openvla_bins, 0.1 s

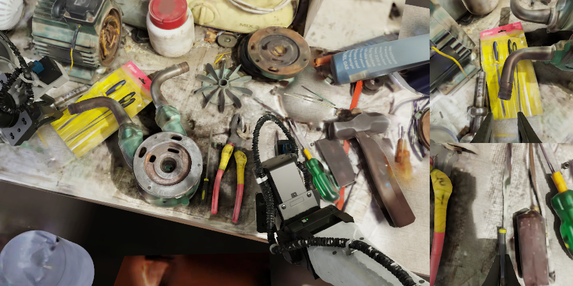R 116 102 808, 0 -8 100, 100 -4 0, 5. L -283 -60 790, 48 -9 87, 55 81 -22, 27. Camera 806, 0 -38 -93

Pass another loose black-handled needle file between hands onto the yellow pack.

125 124 118 128 122 115 0 127 126 120 135 133 138 74
